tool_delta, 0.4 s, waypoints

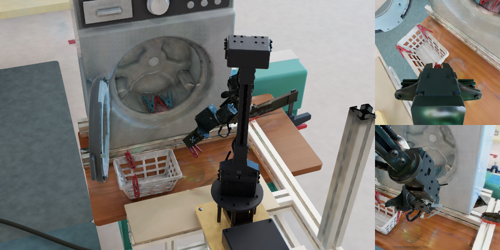R 8 795 914, -69 72 3, 37 32 88, 17. Camera 915, 0 63 77, 100 0 0

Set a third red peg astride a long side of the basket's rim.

R517438539531524465494
